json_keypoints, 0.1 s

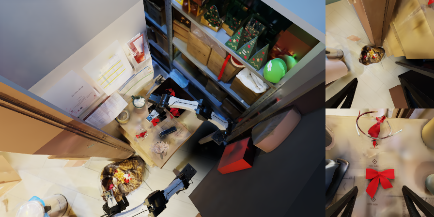R 438 62 56, -2 51 -86, 100 1 -2, 92. L 238 600 120, 46 -20 -87, -39 -92 1, 95. Camera 189 235 1351, 19 -20 -96, -72 -69 0
{"right": {"points": [440.5, 0.5, 159.5, 381.7, 61.3, 57.5, 494.1, 62.1, 55.1]}, "left": {"points": [183.4, 624.2, 224.1, 215.7, 547.1, 120.6, 260.3, 652.7, 119.4]}}

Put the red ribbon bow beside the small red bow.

{"right": {"points": [440.2, 17.1, 121.4, 381.1, 79.7, 20.0, 495.7, 79.7, 18.0]}, "left": {"points": [183.4, 624.2, 223.9, 215.8, 547.1, 120.6, 260.4, 652.6, 119.3]}}
